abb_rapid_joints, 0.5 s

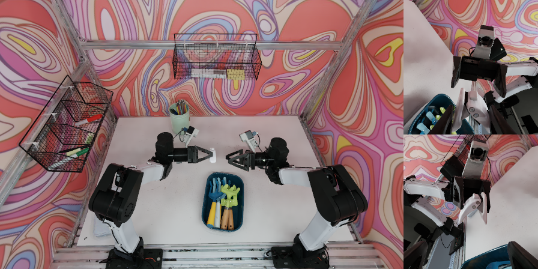R joints 15 99 42 53 -74 44, 313 -57 207, 2 100 -1, 65 -2 -76, 96. L joints -19 102 50 44 68 -48, 334 24 209, 5 -100 -5, -56 -7 82, 44. Camera -116 61 887, 63 -1 -77, -1 -100 0
T_ROB_R: MoveAbsJ [15.1,99.4,42.2,53.0,-74.4,44.4], vmax, fine, tool0;
T_ROB_R: g_MoveTo 96.2;
T_ROB_L: MoveAbsJ [-18.8,101.7,50.0,43.5,68.2,-48.0], vmax, fine, tool0;
T_ROB_L: g_MoveTo 44.1;

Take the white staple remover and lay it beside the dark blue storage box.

T_ROB_R: MoveAbsJ [16.4,100.3,43.2,54.9,-73.6,46.4], vmax, fine, tool0;
T_ROB_L: MoveAbsJ [-19.4,102.4,51.8,48.5,69.9,-49.6], vmax, fine, tool0;
T_ROB_L: g_MoveTo 37.8;
